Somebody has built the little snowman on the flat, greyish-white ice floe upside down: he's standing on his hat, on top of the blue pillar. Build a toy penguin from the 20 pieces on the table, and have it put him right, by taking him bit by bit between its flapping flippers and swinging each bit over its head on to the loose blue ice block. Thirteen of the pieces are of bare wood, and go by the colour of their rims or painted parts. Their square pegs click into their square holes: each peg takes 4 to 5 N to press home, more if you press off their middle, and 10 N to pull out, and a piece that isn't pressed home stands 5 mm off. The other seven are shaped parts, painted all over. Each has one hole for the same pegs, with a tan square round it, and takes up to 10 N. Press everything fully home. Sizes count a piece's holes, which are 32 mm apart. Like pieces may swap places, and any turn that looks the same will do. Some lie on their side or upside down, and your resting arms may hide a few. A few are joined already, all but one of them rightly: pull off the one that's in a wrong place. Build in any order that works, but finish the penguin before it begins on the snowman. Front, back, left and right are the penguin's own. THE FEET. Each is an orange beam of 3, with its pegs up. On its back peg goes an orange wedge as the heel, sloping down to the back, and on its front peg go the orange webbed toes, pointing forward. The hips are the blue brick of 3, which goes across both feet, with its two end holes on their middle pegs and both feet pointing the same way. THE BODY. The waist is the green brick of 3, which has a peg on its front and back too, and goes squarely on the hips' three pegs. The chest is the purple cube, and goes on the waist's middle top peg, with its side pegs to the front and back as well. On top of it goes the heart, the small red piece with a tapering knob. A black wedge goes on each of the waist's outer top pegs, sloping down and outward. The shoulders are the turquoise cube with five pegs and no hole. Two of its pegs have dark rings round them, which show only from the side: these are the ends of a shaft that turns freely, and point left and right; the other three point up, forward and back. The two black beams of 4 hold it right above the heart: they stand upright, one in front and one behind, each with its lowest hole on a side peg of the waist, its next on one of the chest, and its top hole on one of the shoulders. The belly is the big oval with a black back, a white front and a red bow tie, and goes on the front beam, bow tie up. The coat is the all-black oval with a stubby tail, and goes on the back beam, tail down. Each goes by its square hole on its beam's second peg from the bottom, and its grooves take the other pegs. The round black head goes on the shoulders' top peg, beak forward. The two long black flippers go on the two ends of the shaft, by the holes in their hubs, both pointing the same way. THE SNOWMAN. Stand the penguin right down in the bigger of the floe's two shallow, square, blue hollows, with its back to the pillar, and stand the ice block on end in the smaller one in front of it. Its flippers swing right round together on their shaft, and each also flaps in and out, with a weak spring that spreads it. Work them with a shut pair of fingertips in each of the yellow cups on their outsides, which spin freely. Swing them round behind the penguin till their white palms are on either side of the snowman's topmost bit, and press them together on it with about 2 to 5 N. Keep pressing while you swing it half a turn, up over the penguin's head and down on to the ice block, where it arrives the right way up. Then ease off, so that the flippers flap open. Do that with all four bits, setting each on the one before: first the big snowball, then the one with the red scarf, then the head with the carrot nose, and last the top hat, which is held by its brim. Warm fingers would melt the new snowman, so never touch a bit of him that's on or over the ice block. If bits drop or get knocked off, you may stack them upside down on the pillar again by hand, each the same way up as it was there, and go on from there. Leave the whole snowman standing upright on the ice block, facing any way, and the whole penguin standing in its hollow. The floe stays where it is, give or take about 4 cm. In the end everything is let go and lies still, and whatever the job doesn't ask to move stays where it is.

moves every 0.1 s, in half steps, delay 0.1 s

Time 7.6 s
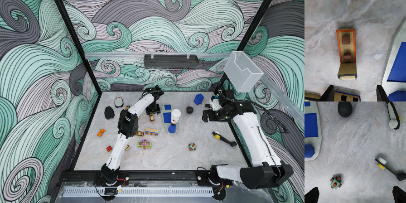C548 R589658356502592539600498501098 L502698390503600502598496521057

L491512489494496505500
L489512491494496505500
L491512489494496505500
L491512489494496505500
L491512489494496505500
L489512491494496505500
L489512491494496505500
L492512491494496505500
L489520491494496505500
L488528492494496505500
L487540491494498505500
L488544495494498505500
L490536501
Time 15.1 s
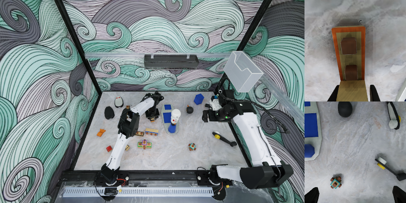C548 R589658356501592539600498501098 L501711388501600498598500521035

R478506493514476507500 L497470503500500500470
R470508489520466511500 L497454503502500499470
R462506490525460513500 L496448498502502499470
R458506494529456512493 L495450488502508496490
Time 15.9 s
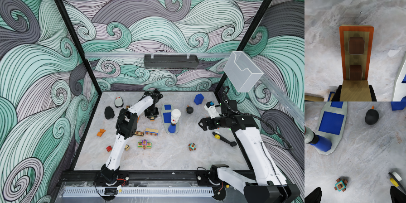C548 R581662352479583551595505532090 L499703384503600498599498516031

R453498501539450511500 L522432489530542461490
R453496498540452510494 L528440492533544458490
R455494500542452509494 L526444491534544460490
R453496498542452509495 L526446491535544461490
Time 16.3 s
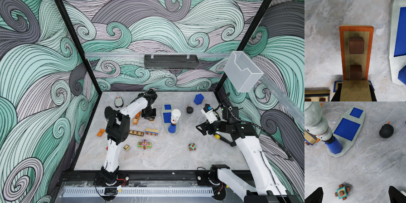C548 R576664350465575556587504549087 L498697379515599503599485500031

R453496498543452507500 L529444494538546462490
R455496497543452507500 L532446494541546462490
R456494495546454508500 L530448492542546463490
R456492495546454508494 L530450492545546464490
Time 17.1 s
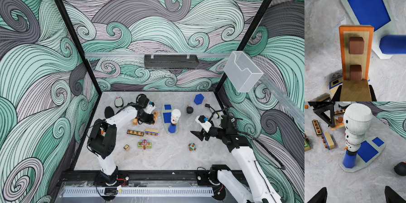C548 R563667348435550557558484580075 L498691369545588517582466455031

R458490488551458506500 L530446492552544468490
R458490488551458506495 L529444491555544468490
R458490486552458505495 L528444489555544468490
R457490484552458505494 L526442491556544470490
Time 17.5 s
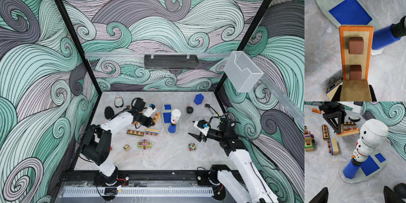C548 R558668347424537554544468584072 L499689365557579521569468435031

R457492481554458504500 L528442489556544470490
R457494481552460505500 L526442488559544470490
R460496482552460505500 L524442485560542472490
R462496483552462505500 L522440483561542473490
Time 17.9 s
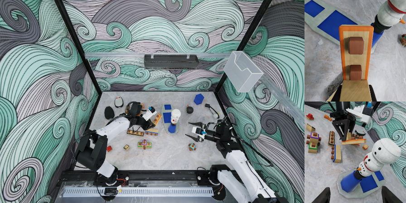C548 R553669345415525545529450582067 L499687362568569524553476419031

R463496482555462505495 L525438483561542473490
R463494479555462505493 L522438483564540473490
R465494478556462504495 L523440480564540473490
R465492478558464506500 L520442477564540473490
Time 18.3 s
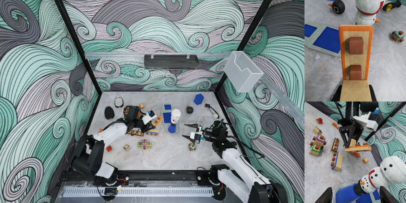C548 R547670344407516534516434574061 L500685358577558526538491408031

R466494476558464506500 L520438480566538475490
R468496475558466506500 L519438479567538476490
R468494475559466507500 L517438474567536476490
R468494472559468507500 L516440473567536476490
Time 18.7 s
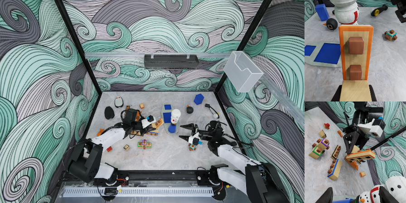C548 R542672343403509522507422562061 L501683356584548526525508404031

R471494472560468509500 L515442471568536478490
R471494472556472507500 L513444473568536478490
R469494474551474506500 L512444471570534479490
R463492476539482506500 L512446468570532479490
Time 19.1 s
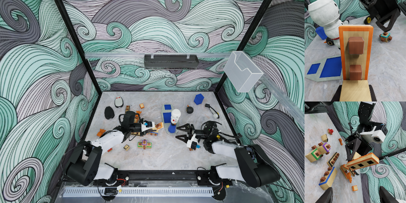C548 R536673340400502507501409541061 L502680352591535523512532406031

R457492484531488505500 L511448467570532479490
R461490494522494504500 L511450467570532479490
R464490505515502503500 L510454465571532481490
R481492511510506502500 L508458464569530482490
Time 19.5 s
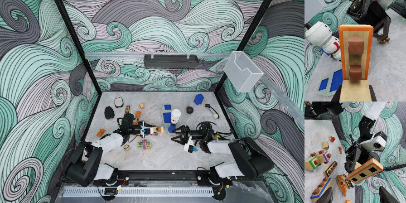C548 R530673336400500497499405530060 L503678349595525520504552415031

R491496511507506502500 L508464464569530482490
R499498511504506502500 L507470462568528484490
R499500508503506500500 L507474462568528484490
R499498508503506500500 L506476461568528484490
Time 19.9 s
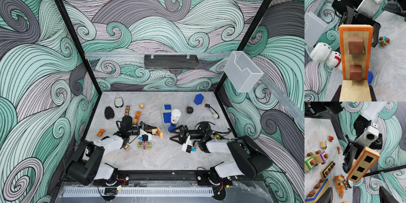C548 R527672337400499497500404527060 L504676346598514514499575434031

R501498507 L507474459568528484490
R500498506 L510474460563526485490
R500498506 L513476463561522485490
R500498506 L521478469548518488490
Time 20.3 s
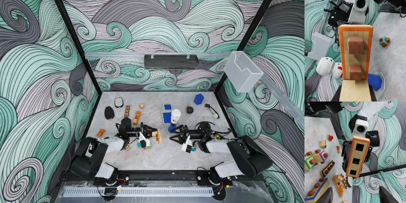C548 R527672337400499498500404527060 L505675343599507508498589455031

R501498504 L526482472536514490490
R501498504 L526480478528512492490
R501498504 L522482486520508493490
R501498504 L520484493516504494490
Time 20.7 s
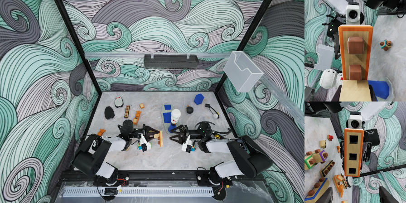C548 R527672337400499498500404527060 L508675340600504502497594466031

R501498504 L520482496515502495490
R501498504 L521480497513502494490
L520478501513502494490
L514482501510502494490
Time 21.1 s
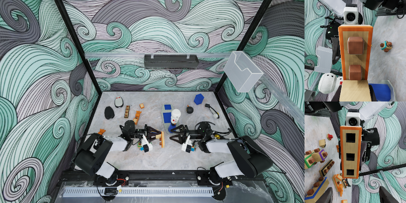C548 R527672337400499498500403526060 L511675339600504501497595468031

L508480501510502494490
L506480498510502494490
L506478495510502494490
L506478495510502494490
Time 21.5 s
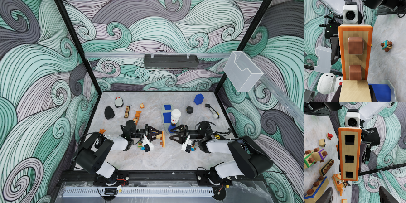C548 R527672338400499499500403526060 L512676340600504502497595468031

L505478496510502494490
L505478496510504494490
L505478496510504494490
L503478495510504494490
L503480495510504494490
L503480495510504494490
L503480495510504494490
L503480495510504494490
L506472492516504491490
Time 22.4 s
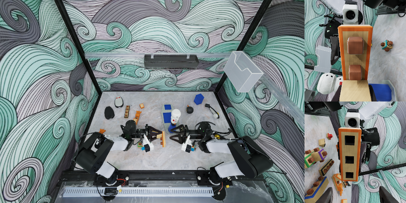C548 R527671338400499499500403526060 L512675340600504502497595469031

L508466491518506490490
L506470492515506493490
L505478493510504494490
L500488494506502498490
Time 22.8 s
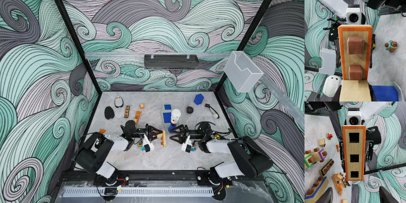C548 R527671338400499499500403526060 L512673339600501502500596473031

L499498496500502500490
L497504497498500501490
L497504497
L499504496
L499504496
L499504496
L499504496
L497504497
L497504497
L497504497
L499504496
L499504496
L499502496
L499502496
L499502496
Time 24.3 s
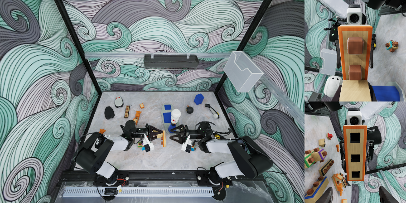C548 R527671338400499499500403526060 L513673339600501501500596474031

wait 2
R490500501
R482500500
R473500502501502502500
R471500506
R474502512
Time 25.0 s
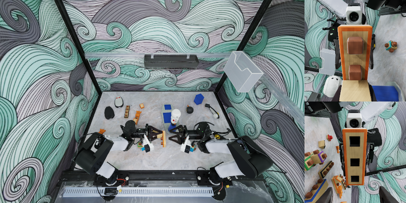C548 R525671336400499498500403525060 L512673339600501501500596473031

R479500513
R481500511503504500500
R479500510
R477500510
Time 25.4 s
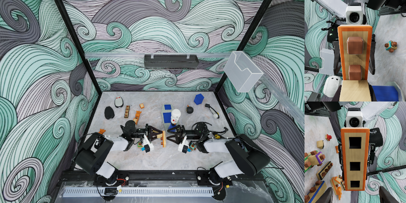C548 R522671337400499499501403525060 L512673339600501501499596473031

R482504510
R488506510
R492508509
R494506508
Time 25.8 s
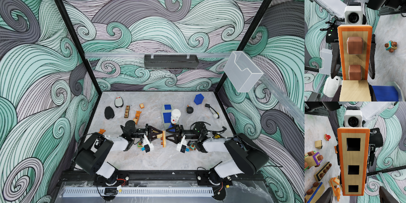C548 R520671337400499499501403524060 L512673339600501501499596473031

R494504505
R494504505
R494504505
R494504505
R494504505
R494504505
R495504504
R497502503
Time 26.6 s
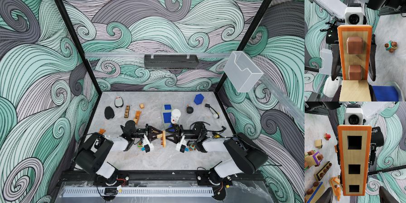C548 R520671338400499500501403524060 L512673339600501501499596473031

hold
hold
R494500500500502500500
R487502498
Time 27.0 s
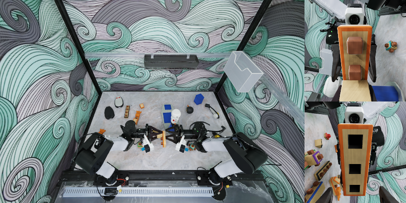C548 R519672338400499500501403524060 L512673339600501501499596473031

R486502499
R484502500
R484500503500504503500
R486498502
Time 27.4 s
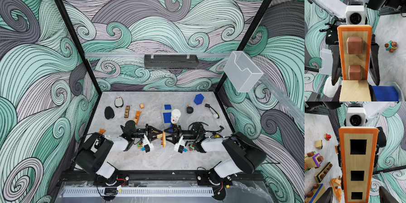C548 R517672337400500500500403525060 L512673339600501501499596473031

R491496502
R498494504
R500492503
R500494503
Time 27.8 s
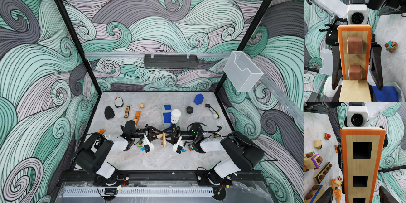C548 R516673337400499501501403524060 L512673339600501501499596473031

R501496502
R500496500
R500496500
R500496500
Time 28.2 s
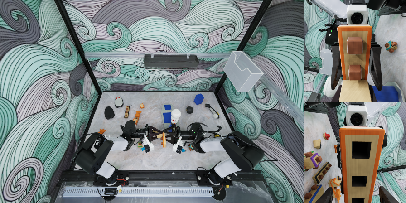C548 R516672337400499501501403524060 L512673339600501501499596473031

hold
hold
hold
hold
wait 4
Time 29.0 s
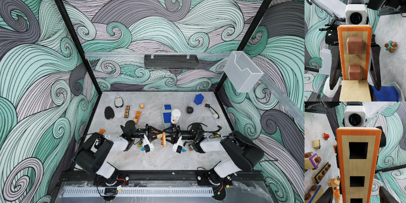C548 R516672337400498501502403524060 L512673339600501501499596473031

hold
hold
R500502500499500498460
R500502500499500498460
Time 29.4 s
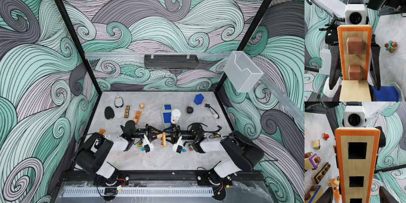C548 R516672337400498501502403524051 L512673339600501501499596473031

R500502500499500498460
R500500500500500500464
R500500500500500500464
R500500500500500500464
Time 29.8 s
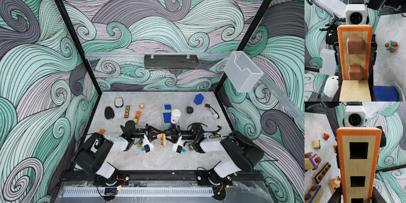C548 R516672337400498501502403525038 L512673339600501502500596474031

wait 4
R504502505499502498490 L495502504
R509504508 L491504508498498501490
R513506512499506498490 L485506510497494503490
R517508514497508497490 L482508513496494501490
R517510514497508497490 L482510513496492501490
R522512516496510498490 L478510517496492501490
R525514520496512498490 L474512519496490501490
R525512520496512493490 L474512519495490507490
R525512520496512490490 L473510518495490510490
R525512520496512490490 L474512519495490510490
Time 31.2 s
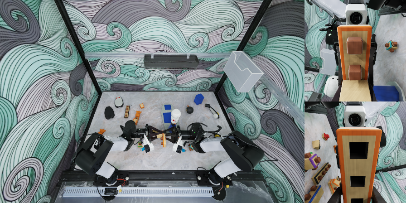C548 R516672337400498501502403524038 L512673339600501502500597474031

R525520520494512490490 L476518518492490509490
R525528520492508494490 L477526520490494506490
R525524520493504498466 L477524520491498502490
R523518517496504501471 L480516517
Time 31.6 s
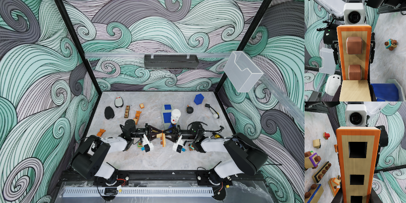C548 R516671338400500502500403524031 L512672339600503503498597474031

R523514517497504500471 L481512514
R523504514500506506471 L482504513498498494490
R513504500499504508490 L493502501498500489490
R509506495499502508490 L497500500499500490490
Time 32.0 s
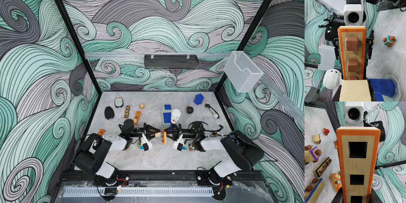C548 R518673341400499505502403526031 L509675342600503505498596472031

R508502493 L497494500501500492490
R507494496504506505490 L497486503505496493490
R507496496501510502490 L497490503502490496490
R507500496500510500490 L497496503500492497490
